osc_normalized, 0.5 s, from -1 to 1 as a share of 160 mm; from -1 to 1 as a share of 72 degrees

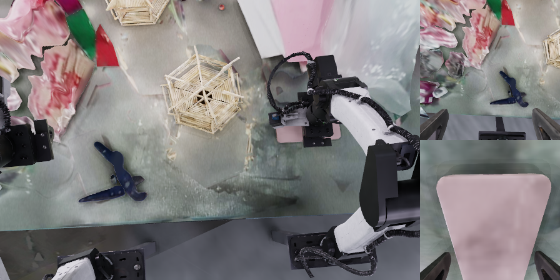R 312 -266 18, -2 0 -100, 100 -3 -2, 94. L 270 328 312, 44 2 -90, 0 -100 -2, 94. Camera 97 9 948, 21 -2 -98, -9 -100 0

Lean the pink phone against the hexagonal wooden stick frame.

[0.008, 0.000, -0.001, 0.000, -0.003, -0.001, -1.00, 0.000, 0.000, 0.000, 0.000, 0.000, 0.000, -1.00]
